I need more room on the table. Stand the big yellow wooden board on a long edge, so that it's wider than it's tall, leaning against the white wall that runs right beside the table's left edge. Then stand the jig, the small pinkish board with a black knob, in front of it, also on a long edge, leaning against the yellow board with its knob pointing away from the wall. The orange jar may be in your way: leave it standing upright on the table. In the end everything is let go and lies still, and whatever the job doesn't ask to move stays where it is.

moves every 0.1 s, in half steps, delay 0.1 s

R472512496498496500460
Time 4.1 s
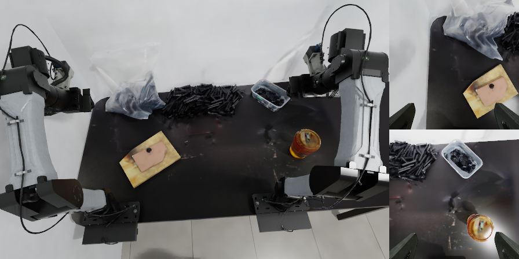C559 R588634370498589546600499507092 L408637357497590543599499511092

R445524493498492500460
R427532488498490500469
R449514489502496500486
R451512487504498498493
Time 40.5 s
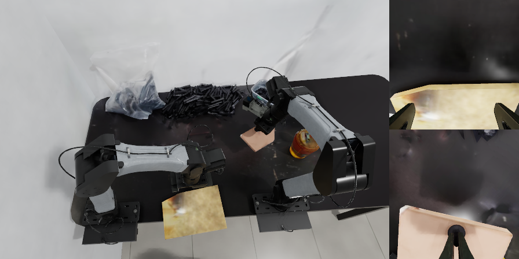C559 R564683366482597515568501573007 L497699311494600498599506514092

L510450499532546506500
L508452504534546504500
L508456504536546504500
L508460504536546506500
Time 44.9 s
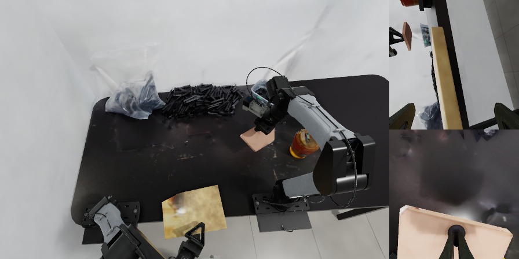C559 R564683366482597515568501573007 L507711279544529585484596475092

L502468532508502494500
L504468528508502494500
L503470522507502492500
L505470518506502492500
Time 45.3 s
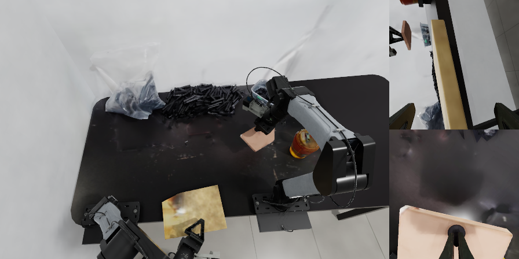C559 R564683366482597515568501573007 L507710282544529585483596476092

L503470516505502490500
L503470516506502492500
L503470516505500490500
L503470516505500490500
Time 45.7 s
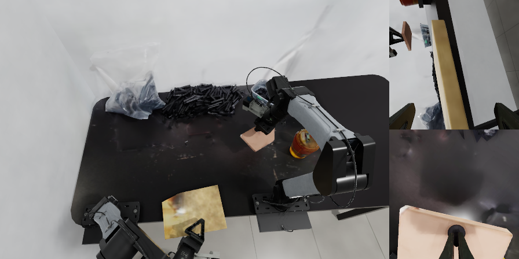C559 R564683366482597515568501573007 L507710282544529585482596476092

L505472516503500488500
L505472516505500488500
L505472516505500490500
L505472516503500488500
L505472516503500488500
L505472516505500490500
L503464516505500490460
L505458516503500488460
L505452516503500488460
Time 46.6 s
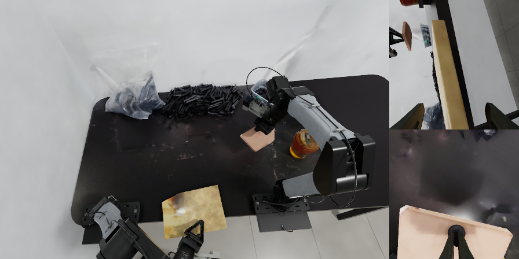C559 R564683366482597515568501573007 L507710282544529585482596476062

L505450516505500490460
L501450518506500492460
L503452516506500492477
L495470514496496496484
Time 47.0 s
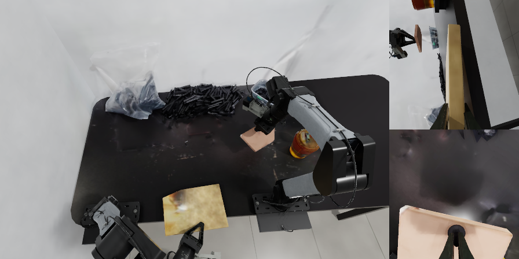C559 R564683366482597515568501573007 L508703282548523585486597481016

L493478512494496498486
L491474513494494498486
L491472515496494498486
L486436533489484487490
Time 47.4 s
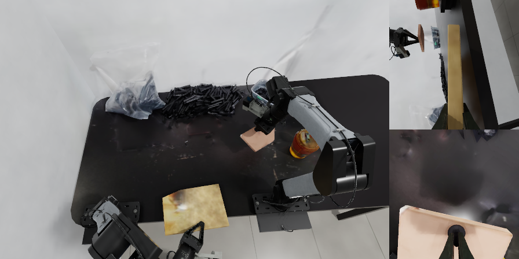C559 R564683366482597515568501573007 L508701282547524585485597481014

L485398549480474471490
L484378563473466458490
L488374567473466446490
L486394569473466446490
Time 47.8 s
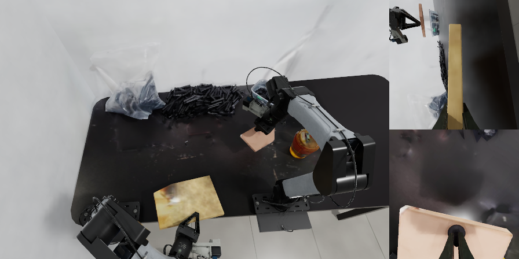C559 R564683366482597515568501573007 L503690289535530588491595471014

L482410571473466452490
L475424578475466457490
L467432580476468463490
L461442583476468467490
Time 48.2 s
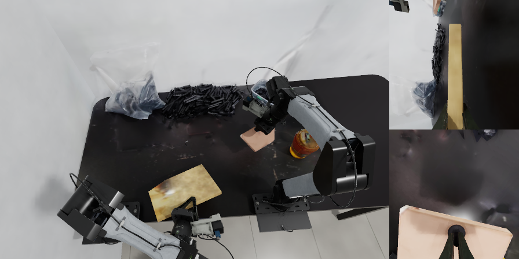C559 R564683366482597515568501573007 L501680298526540588514588456014

L457450585476468471490
L453456585478470475490
L451460585479470479490
L451462583479470481490
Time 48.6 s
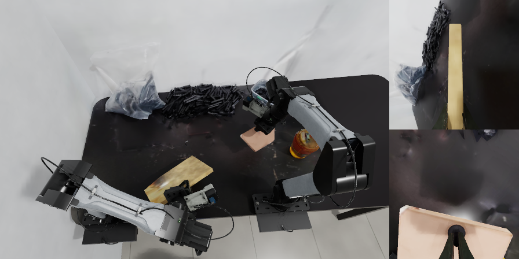C559 R564683366482597515568501573007 L494673311515555582540572444014

L449464581479470481490
L447466579477470479490
L445466578477470477490
L438466574479470477490
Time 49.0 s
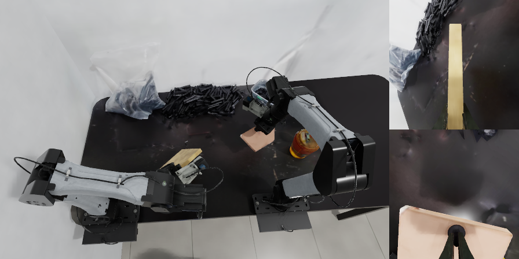C559 R564683366482597515568501573007 L487669323506568573558557441014

L438466570479470477490
L457470549489480483490
L457470545491480483490
L449466549491476479490
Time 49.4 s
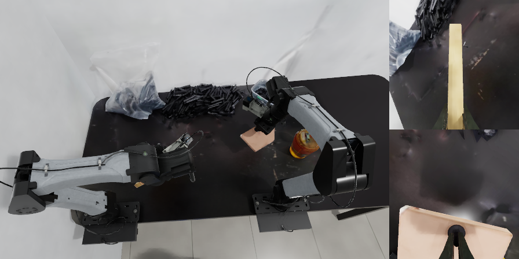C559 R564683366482597515568501573007 L478668331501578562571543445014

L453464547495476480490
L447462545497476478490
L437466546497474478490
L437468544497474480490
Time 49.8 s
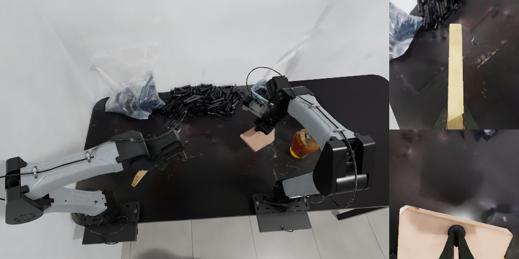C559 R564683366482597515568501573007 L470667337500584555582532452014

L430470536501476482490
L424478533501474484490
L414480531501472484490
L407488526501472486490
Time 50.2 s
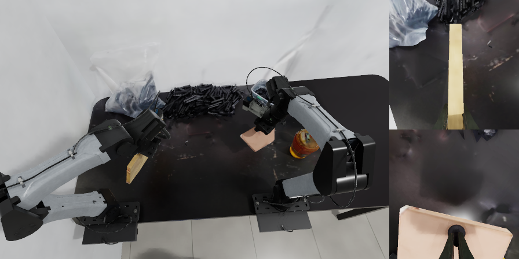C559 R564683366482597515568501573007 L459664343500586551591521465014

L407498518501474488490
L407506514501476490490
L430504508504484494490
L432504508506486494490
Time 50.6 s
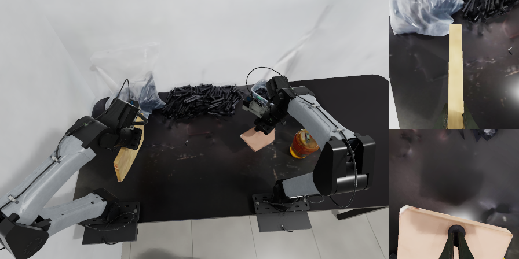C559 R564683366482597515568501573007 L445664347498587549597513480014

L425506511506482492490
L411506511506478492490
L434504506504486494490
L436506502508490496490
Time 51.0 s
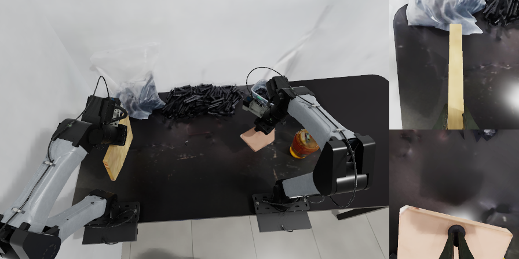C559 R564683366482597515568501573007 L432665349496587549599509493014

L428506498514490493490
L416508497516488495490
L417508491518492497490
L423510487522498497490
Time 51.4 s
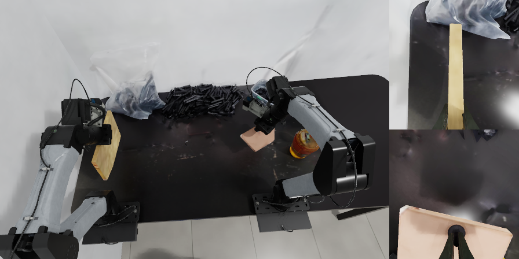C559 R564683366482597515568501573007 L419666349494585552600504504014

L435510484522502499490
L447510485522506501490
L459510490520510503490
L465510492518510505490
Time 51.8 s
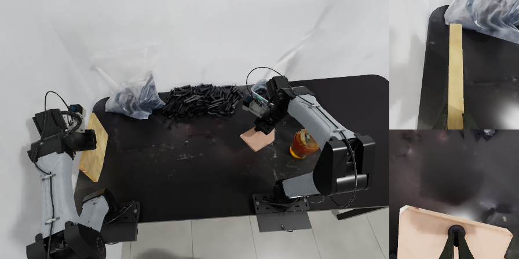C559 R564683366482597515568501573007 L406669347492580559599502511014

L474506494518508505490
L482502495516508505490
L488506497512506507490
L492508500509506511490
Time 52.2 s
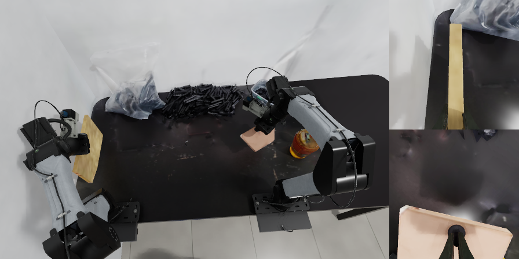C559 R564683366482597515568501573007 L401671346492577564600502509014

L492512498507502512490
L490512497505500512490
L486514495505498514490
L484514495503498514490
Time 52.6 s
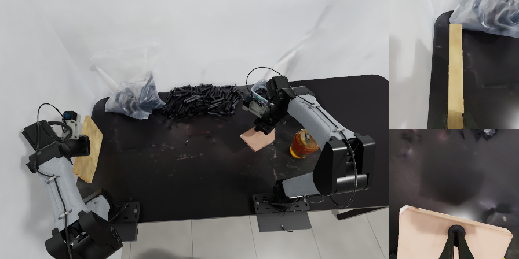C559 R564683366482597515568501573007 L400673346492575565600506506014

L484510493503498512490
L486504493503496510490
L490502495504496508490
L490500495504496508490
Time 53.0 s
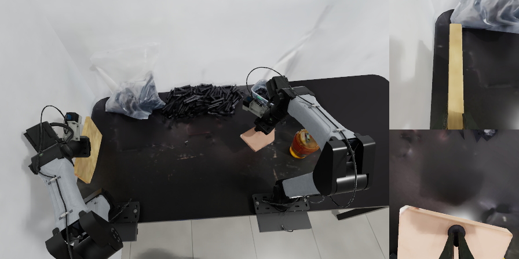C559 R564683366482597515568501573007 L400674346490575565600508505014

L490500495504496508490
L490498495504496508490
L490498495504496506490
L490498495504496506490
L490500495504496506490
L490498495504496506490
L490500495504494506490
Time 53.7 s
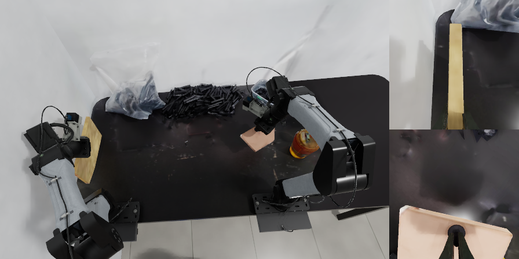C559 R564683366482597515568501573007 L400674346490575565599509505014

L490498497504494506490
L492500496504494506490
L490498495504494506490
L490498495504494504490
L490498495504494504490
L492498496504496504490
L492498496504496504490
L492498496504496504490
L492498496504496504490
L492498496504496504490
L492498496504496504490
L494500496502496504490
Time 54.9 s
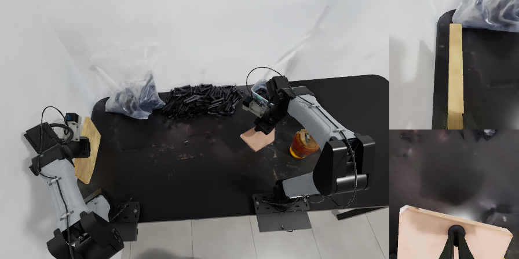C559 R564683366482597515568501573007 L399674346488575566599510506014

L498500498
hold
L496500498
L496500498
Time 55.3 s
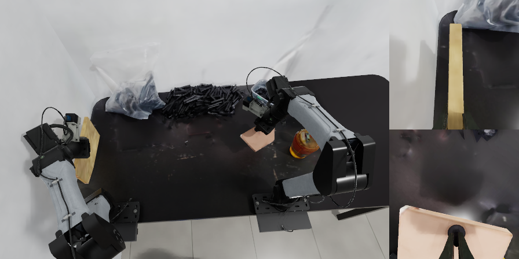C559 R564683366482597515568501573007 L399674345487574566599511507014

hold
L486512499500498504490
L474524498500498506490
L478530495
L492530496
L502524500
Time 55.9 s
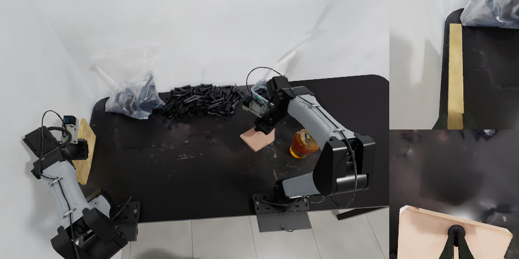C559 R564683366482597515568501573007 L395677345484573566599514509014

L502522502
L500514502500502500522
L498508500498502498522
L486504499489498509517
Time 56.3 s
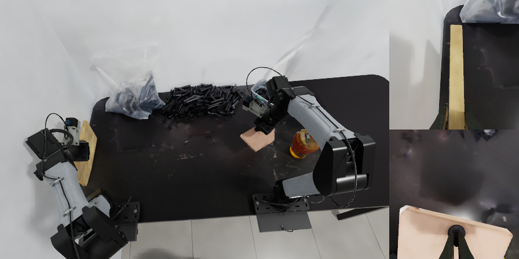C559 R564683366482597515568501573007 L395679345483573566599515508026

L472506496475496518500
L459500492470492526500
L455496493470490528500
L457494491472490528500
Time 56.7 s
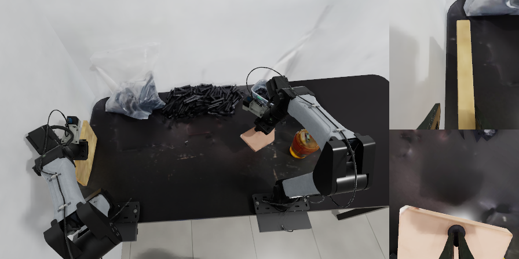C559 R564683366482597515568501573007 L392681345478578559597522507034

L467492492479490521500
L469492492481492519500
L472492494483492517500
L472492496481494517500
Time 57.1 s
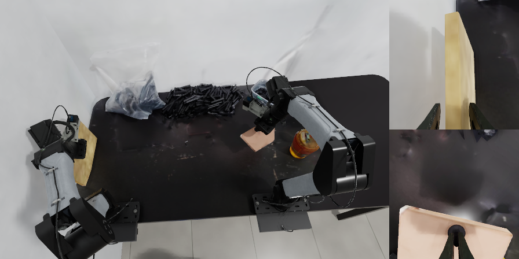C559 R564683366482597515568501573007 L388681344470581551595531507034

L472492494481492519500
L476492493483494517500
L480492495487494513500
L486490497491496509500
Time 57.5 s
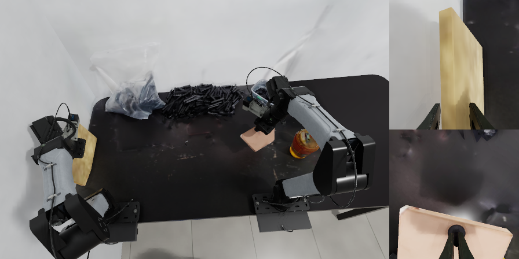C559 R564683366482597515568501573007 L385681344463582544592538507034

L490492499494498506500
L492490500496498504500
L494492500496498504500
L494492500
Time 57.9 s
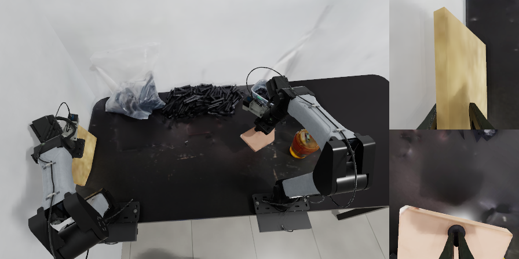C559 R564683366482597515568501573007 L385681343462582543592539507034

L494492500
L496492502
L496492502
L496492500
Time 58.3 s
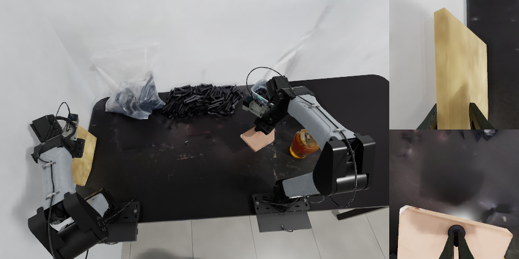C559 R564683366482597515568501573007 L384680343461582542591540507034

L496494500
L496494500
L496494500
L496494500
L496494500
L496496500
L496496500
L498496500
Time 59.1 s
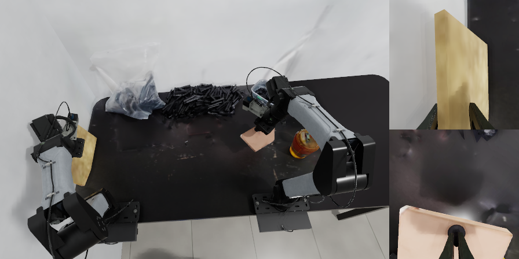C559 R564683366482597515568501573007 L384680343461582542591540507034

L498496500
L498496500
L498496502
hold
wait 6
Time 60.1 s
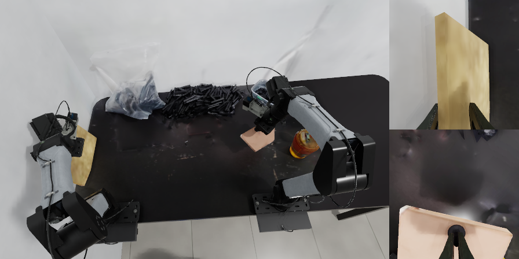C559 R564683366482597515568501573007 L384679344460582541591541506034

hold
R470500496504492506494 L500488500
R439500490511486511494 L500478500
R417502483513482515494 L500468502
R438504476507488514494 L500476502
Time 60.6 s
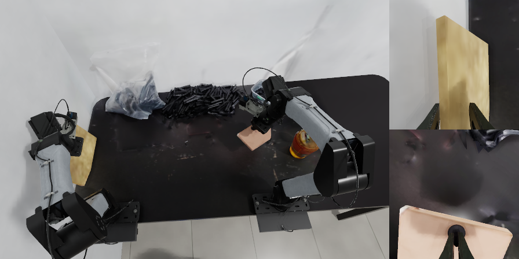C559 R559683367479596519564499577007 L384677343460582540591541506034

R438504474505490516494 L500476502
R428504476509488517494 L500474500
R412504471509484521494 L498466502
R438504472503488516494 L498476502
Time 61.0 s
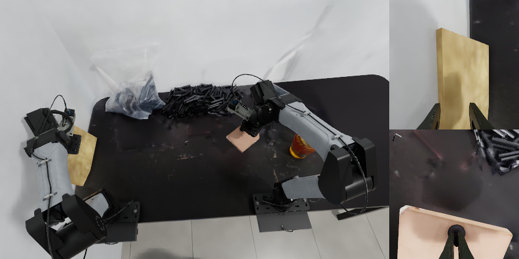C559 R549683366472593524558497581007 L384674343460583540591541506034

R438504472503490516494 L504472502
R428504474507488518494 L512464499
R414504469509484519494 L514450503
R444506471503490514494 L508462504
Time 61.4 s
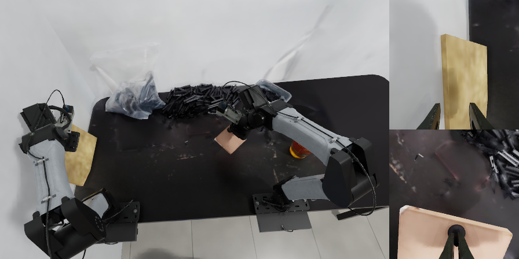C559 R535683364461588528550495586007 L386667343461583540591541504034

R444506471503490514494 L516458505504496498500
R434504474505488516494 L528448502502496494500
R418504471507482518494 L533430508506496492500
R446512475501488512494 L519450509508494496500
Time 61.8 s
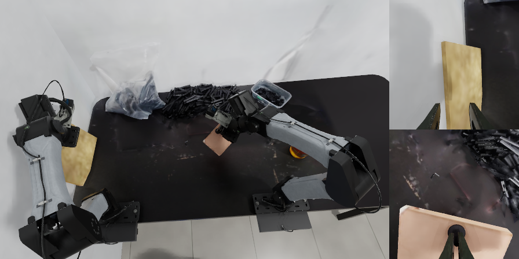C559 R523681362451582530543492590007 L390659344463584540592539503034

R448520473499488510494 L521454511507492488500
R438520474501486512494 L529454508505494480500
R420518469503482514494 L535440516508494473500
R446520473498488508494 L527456516511496479500
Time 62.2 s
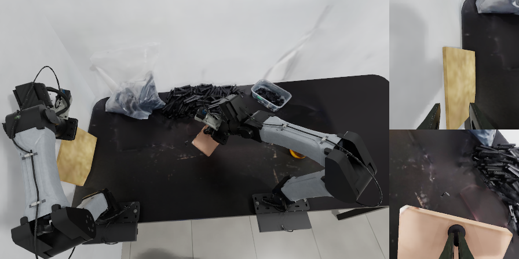C559 R511680361442575531536490593007 L394650344467585540594534505034

R448522473496488508494 L531462518511498475500
R438518476501488512494 L537464516508500469500
R422516471503482516494 L541452520512500465500
R448520471498488508494 L533466518510500473500
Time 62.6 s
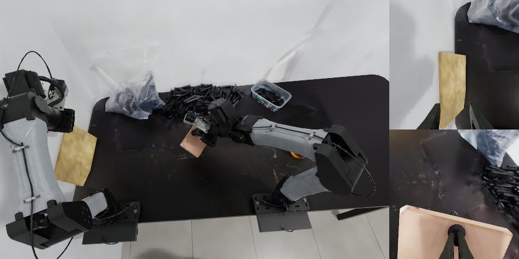C559 R499680359434569530529488595007 L398642346476587542597524506034

R448520473496488508494 L533466516510498471500
R434510476501486512494 L535462516508498469500
R418508475503482516494 L539452520510500465500
R441502478501486512494 L531466516510500471500
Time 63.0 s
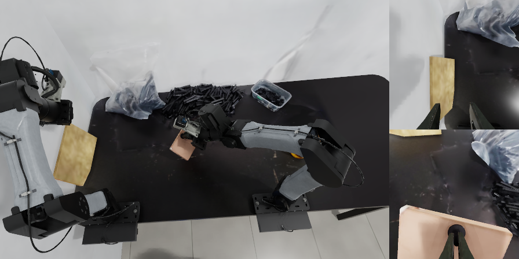C559 R489682357428564526523486596007 L402635348487588545599512507034

R435490482501486514494 L521484513507498480500
R421480485503484520494 L512498505503498488500
R403478482505482524494 L506502504501498490500
R431488482501486516494 L504502502502498492500
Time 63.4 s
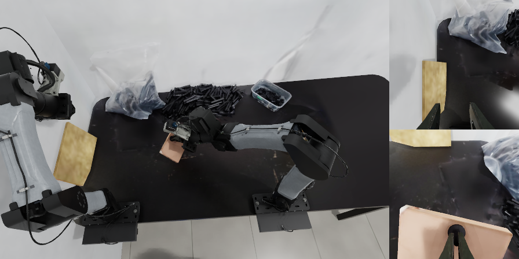C559 R478683355422558523517485597007 L405632349493588547600504507034

R433490480499486514494 L504502502502498494500
R423484483501484518494 L504502502502498494500
R405482480503482520494 L504502502502498494500
R431486478501486514494 L502502500502498494500
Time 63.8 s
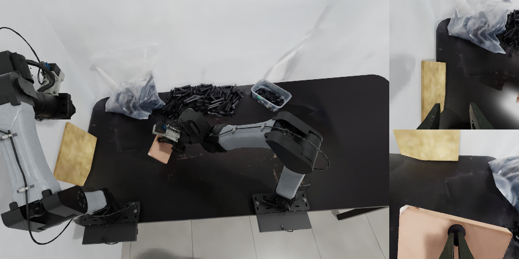C559 R467682353416551518511483598007 L405632350494588547600504507034

R433488478501486514494 L502502500502498494500
R423484481501486518494 L502502502502498494500
R407484480501484520494 L504502502502500494500
R433490478499486514494 L504502502
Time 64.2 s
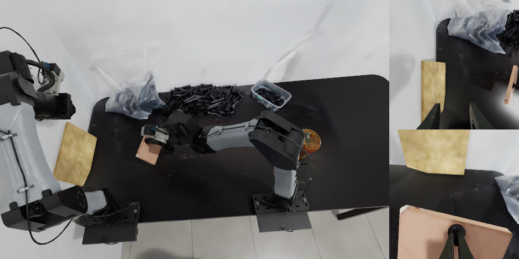C559 R455682351411544514506482598007 L405632350494588547600503507034

R433490478499486512494 L504502502
R423486479499486516494 L504502502
R406482476501484520494
R432490476499486514494
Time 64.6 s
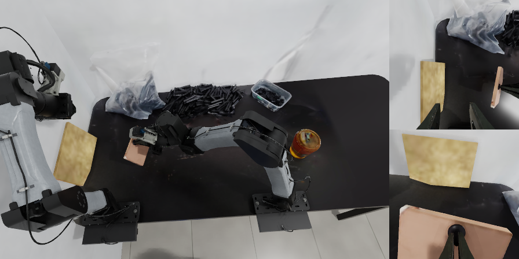C559 R443681350408538509501480598007 L406632350495588548600503506034

R434492476499486512494
R425488479499486516494
R408484476499484518494
R434490474499488512494
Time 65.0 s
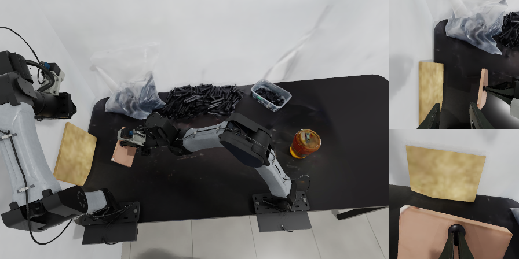C559 R432681348405532503496479598007 L406632350496588548600501506034

R436492474499488512494
R426488476499486516494
R410490475499484518494
R436496476499486512494
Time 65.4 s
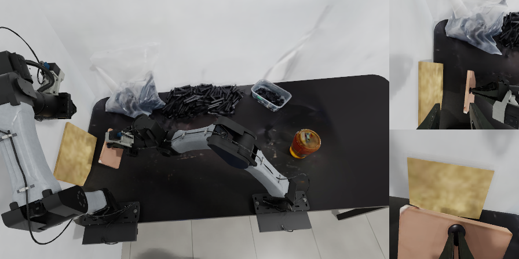C559 R420680346403526498492478597007 L406632350496588548600501506034

R438498472499486512494
R430494474499486514494
R422494475499486514494
R438502474497488510494
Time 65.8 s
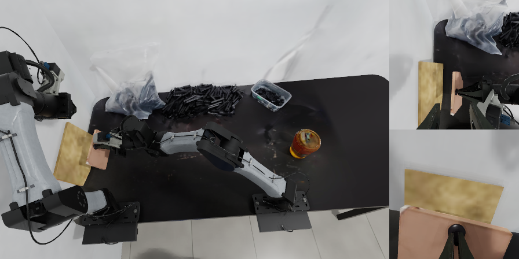C559 R408680344402519493489476596007 L406632350496588548600501506034

R454514475496490506494
R465518480496492506494
R469522484498492504494
R477518483498494502494
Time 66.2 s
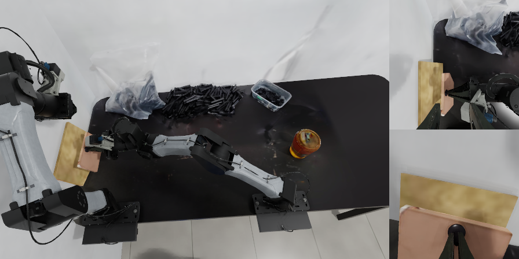C559 R401682343402515489486475596007 L406632350496588548600501506034

R485516483
R487512483
R487510485
R487514487
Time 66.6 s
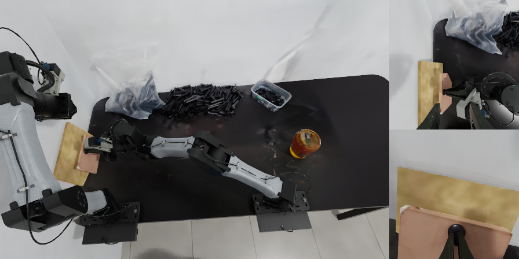C559 R399685342402516488485476596007 L406632350496588548600501506035

R489518487
R489518487
R491512485
R493504484
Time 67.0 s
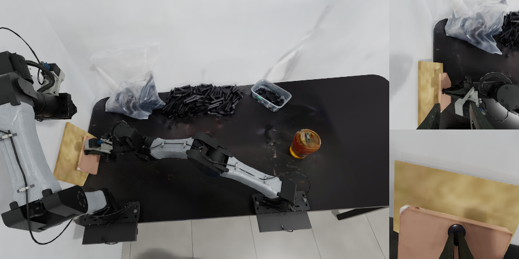C559 R398689342402516488485476596007 L406632350496588548600501506035

R493496486
R493494486
R493494486
R493496486
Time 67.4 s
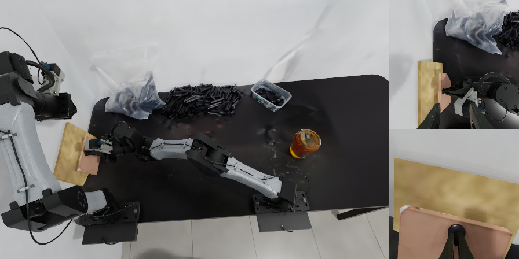C559 R398689342402516488485476596007 L406632350496588548600501506035

R493496486
R495498488
R496500492
R498502492
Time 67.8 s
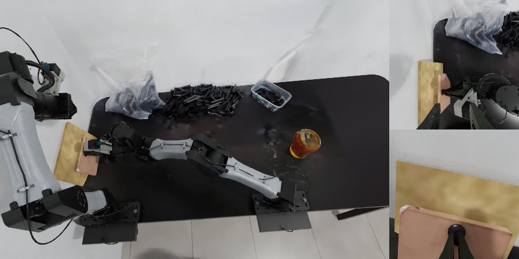C559 R398688341402515488484476596007 L406632350496588548600501506035

R498502494
R498502492
R498502492
R498502492
R498502492
R498502492
R498502494
R498502494
hold
R498494500
